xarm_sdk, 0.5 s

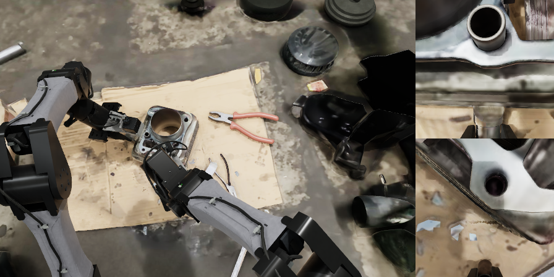R 269 77 36, 32 17 -93, 48 -88 0, 12. L 400 231 35, -1 -54 -84, -97 20 -12, 23. Camera 60 -12 821, 40 3 -91, 8 -100 0
right.set_servo_cartesian([268.6, 76.6, 35.6, 179.9, -21.3, 28.7])
right.set_gripper_position(112)
left.set_servo_cartesian([400.2, 231.1, 35.3, -171.8, -31.5, -106.2])
left.set_gripper_position(212)

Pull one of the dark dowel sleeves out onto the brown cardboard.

right.set_servo_cartesian([268.6, 76.4, 34.8, 179.6, -20.6, 28.8])
right.set_gripper_position(244)
left.set_servo_cartesian([401.7, 231.9, 34.3, -171.4, -31.3, -106.4])
left.set_gripper_position(349)
